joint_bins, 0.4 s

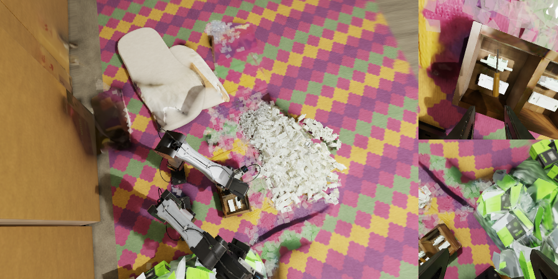R joints -52 76 98 -84 -7 -11, 184 -335 313, 38 -29 -88, -62 -78 -1, 92. L joints -40 88 64 -64 -10 -62, 224 -16 101, 14 12 -98, 38 -92 -6, 35. Camera 107 -188 1292, 6 32 -95, 98 -20 0

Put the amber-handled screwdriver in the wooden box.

128 128 128 128 128 128 255 128 128 143 113 128 128 97
